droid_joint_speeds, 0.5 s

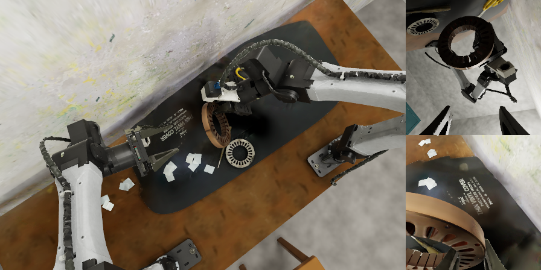R joints 29 89 53 -13 -29 -26, 301 -47 109, 25 70 -67, 92 -38 -5, 28. L joints -9 101 71 -67 79 -56, 272 103 197, -17 -97 -19, 86 -24 44, 57. Camera 153 88 764, 15 -10 -98, -54 -84 0

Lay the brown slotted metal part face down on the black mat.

[-0.10, 0.04, 0.27, -1.26, 0.69, -0.54, 1.00, 0.00, 0.02, -0.01, -0.03, -0.03, 0.00, 0.38]
